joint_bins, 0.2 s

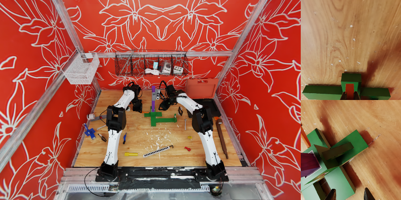R joints 25 137 121 -52 -26 -27, 473 -18 69, 14 53 -84, 84 -52 -19, 34. L joints -13 136 123 -76 15 -104, 444 148 61, -4 -26 -96, 100 0 -4, 9. Camera -138 59 881, 65 1 -76, 0 -100 -1

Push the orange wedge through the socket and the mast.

128 126 125 129 128 128 89 128 128 128 128 128 128 0
